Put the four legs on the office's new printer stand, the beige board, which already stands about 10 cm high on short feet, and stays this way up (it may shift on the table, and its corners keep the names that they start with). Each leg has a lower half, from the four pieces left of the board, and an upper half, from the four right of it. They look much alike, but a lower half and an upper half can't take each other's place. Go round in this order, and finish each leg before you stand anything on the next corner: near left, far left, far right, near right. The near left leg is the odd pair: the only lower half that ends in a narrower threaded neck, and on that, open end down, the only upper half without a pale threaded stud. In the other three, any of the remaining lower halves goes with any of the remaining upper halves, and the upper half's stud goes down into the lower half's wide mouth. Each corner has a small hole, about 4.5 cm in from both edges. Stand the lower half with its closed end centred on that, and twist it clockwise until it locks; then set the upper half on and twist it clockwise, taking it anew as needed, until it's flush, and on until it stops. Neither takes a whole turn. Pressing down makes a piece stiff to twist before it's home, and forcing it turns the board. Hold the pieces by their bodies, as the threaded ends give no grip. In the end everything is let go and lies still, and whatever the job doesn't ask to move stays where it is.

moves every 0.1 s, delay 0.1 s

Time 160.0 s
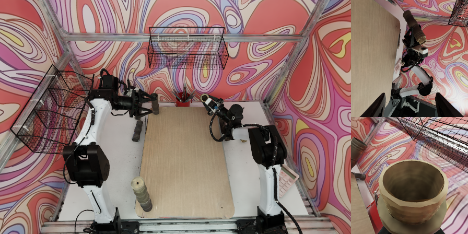C551 R534661419425479563558435549035 L478641386590536524532407520065

R464474463517485491500
R464474463517485491500
R465475463517485492500
R466476464517485492500
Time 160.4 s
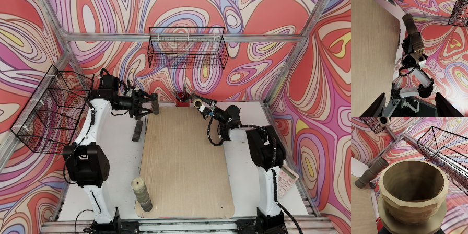C551 R523657409414478546545423546035 L478641386590536524532407520065

R466478465517485492500
R465478466517486493500
R465476466518486494500
R465473467519485495500
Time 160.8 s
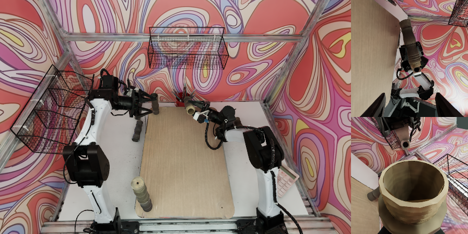C551 R513657399407480529532415542035 L478641386590536524532407520065

R465470467520485495500
R466471468521485495500
R468477470518486496500
R472481474515488496500
